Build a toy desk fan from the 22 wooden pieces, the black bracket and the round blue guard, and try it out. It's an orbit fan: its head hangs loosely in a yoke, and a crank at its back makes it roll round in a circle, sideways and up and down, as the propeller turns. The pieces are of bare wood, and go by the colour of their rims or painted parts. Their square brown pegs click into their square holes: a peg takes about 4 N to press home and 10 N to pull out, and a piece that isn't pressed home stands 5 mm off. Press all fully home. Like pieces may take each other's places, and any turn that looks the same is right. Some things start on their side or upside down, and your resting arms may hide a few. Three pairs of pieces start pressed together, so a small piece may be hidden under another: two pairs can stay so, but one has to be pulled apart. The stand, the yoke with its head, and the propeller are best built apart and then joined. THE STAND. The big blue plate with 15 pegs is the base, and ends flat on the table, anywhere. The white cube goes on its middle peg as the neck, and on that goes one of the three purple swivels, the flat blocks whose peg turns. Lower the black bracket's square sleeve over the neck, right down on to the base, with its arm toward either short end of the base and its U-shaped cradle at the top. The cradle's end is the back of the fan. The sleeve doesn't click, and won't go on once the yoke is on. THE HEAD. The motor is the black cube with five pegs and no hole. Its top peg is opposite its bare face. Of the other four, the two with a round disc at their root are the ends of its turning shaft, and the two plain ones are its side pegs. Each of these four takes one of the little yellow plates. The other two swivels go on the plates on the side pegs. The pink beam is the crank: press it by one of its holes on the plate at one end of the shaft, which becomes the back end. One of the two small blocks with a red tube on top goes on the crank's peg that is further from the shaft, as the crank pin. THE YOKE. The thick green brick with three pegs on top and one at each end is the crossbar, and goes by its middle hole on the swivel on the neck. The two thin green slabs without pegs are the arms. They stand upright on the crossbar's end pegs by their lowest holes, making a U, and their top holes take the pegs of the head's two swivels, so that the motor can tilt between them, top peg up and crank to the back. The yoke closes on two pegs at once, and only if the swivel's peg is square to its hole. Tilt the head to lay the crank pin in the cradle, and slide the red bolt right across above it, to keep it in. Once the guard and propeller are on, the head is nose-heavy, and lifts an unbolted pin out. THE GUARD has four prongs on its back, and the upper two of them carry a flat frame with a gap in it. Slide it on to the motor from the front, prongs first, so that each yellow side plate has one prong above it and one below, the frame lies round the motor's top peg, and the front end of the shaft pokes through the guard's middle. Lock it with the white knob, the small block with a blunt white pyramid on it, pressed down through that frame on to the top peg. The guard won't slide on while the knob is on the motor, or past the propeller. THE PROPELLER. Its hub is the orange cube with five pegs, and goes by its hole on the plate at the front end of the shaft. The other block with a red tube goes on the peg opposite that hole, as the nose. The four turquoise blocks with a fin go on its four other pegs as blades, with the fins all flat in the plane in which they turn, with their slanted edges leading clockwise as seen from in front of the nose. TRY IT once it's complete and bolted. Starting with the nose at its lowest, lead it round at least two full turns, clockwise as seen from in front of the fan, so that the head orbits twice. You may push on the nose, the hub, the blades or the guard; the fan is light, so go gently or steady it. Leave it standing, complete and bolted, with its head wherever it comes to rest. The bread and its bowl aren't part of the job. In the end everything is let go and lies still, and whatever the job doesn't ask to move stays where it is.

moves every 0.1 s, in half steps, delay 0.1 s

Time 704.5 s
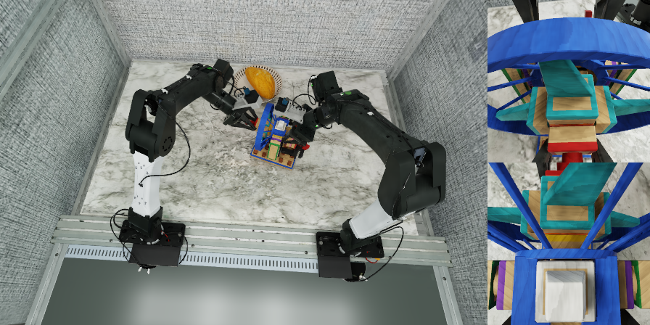C563 R536679372448584514524499597066 L510679378580553471469495405031

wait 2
R500502494494500498500 L500504502502500498490
R501504492492500497500 L500504502504500496490
R501504492492500497500 L500504500502500496516
R502502494494500496500 L500502500500500498516
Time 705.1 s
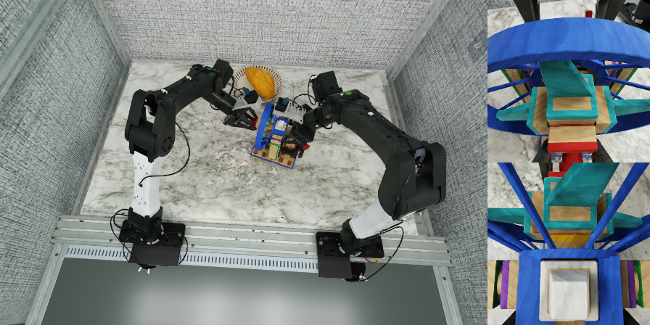C563 R536679371448585513523500597066 L510679378580552472469498405031

R502502496494502496500 L500502500498500498514
R506504500496502494500 L494514502
R504504502496502496500 L492520503499498508500
R504506504 L492522503499498508500
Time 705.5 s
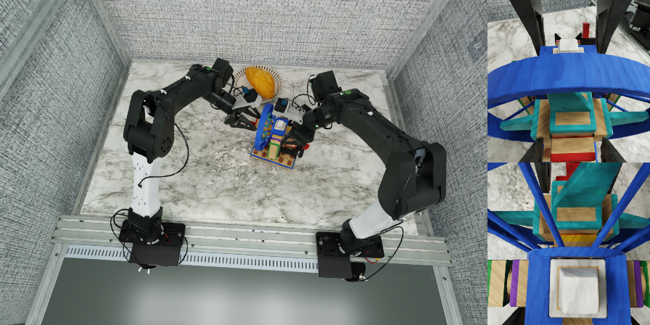C563 R536679370448585511523501597066 L511676378583549472468499405045

R514494501 L477512510499498508500
R524480498 L461502515499498508500
R534468494 L449490517499500508500
R537462490 L440482526499498508500
